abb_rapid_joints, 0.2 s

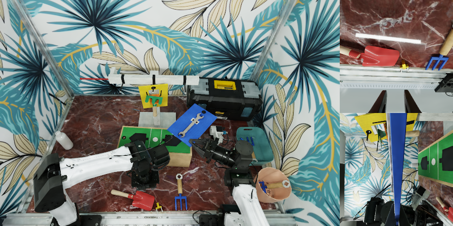R joints -3 46 23 23 -65 88, 243 -163 273, 47 88 -1, 0 -1 -100, 4. L joints -63 100 80 -70 11 -71, 113 7 123, -19 -9 -98, 14 -99 6, 28. Camera -108 -64 896, 62 -2 -78, 0 -100 2
T_ROB_R: MoveAbsJ [-2.7,46.3,23.2,22.6,-64.9,88.2], vmax, fine, tool0;
T_ROB_R: g_MoveTo 3.6;
T_ROB_L: MoveAbsJ [-62.8,99.5,80.1,-70.4,11.3,-70.8], vmax, fine, tool0;
T_ROB_L: g_MoveTo 27.5;

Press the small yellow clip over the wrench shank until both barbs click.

T_ROB_R: MoveAbsJ [-2.8,46.1,23.5,22.2,-65.9,89.2], vmax, fine, tool0;
T_ROB_R: g_MoveTo 0.0;
T_ROB_L: MoveAbsJ [-65.8,106.5,80.4,-65.4,19.6,-81.7], vmax, fine, tool0;
T_ROB_L: g_MoveTo 27.7;
